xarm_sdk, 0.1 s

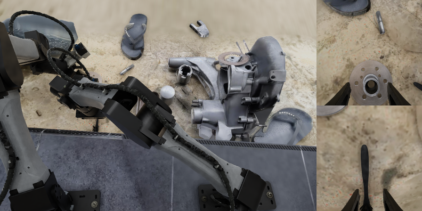R 312 190 34, 15 -4 -99, -3 -100 3, 38. L 479 247 76, 31 -56 -77, -88 -48 0, 57. Camera 5 -4 775, 41 -5 -91, -5 -100 3
right.set_servo_cartesian([312.2, 190.2, 34.2, 178.2, -8.8, -1.5])
right.set_gripper_position(345)
left.set_servo_cartesian([478.9, 247.3, 75.8, 179.7, -39.9, -60.9])
left.set_gripper_position(522)

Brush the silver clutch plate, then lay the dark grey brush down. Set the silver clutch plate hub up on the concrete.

right.set_servo_cartesian([315.4, 188.2, 114.9, 179.9, -10.4, -1.8])
right.set_gripper_position(349)
left.set_servo_cartesian([467.1, 256.5, 128.7, 179.0, -38.8, -60.0])
left.set_gripper_position(533)
